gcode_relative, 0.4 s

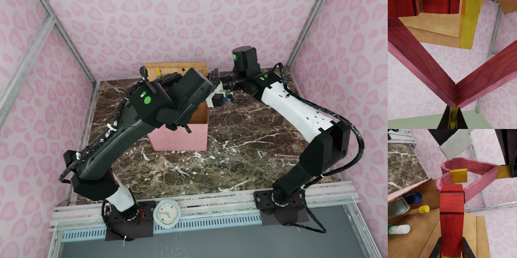R 309 6 341, 4 97 -26, 39 22 89, 23. L 281 110 440, 93 27 -26, -32 93 -16, 6. Camera -164 39 869, 52 -2 -85, -8 -100 -3

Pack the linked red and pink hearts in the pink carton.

T1 G91 G1 X0.0 Y0.0 Z0.0 A0.0 B0.0 C0.0 S12.0
T2 G91 G1 X0.1 Y0.5 Z-0.3 A0.0 B0.0 C0.0 S0.0
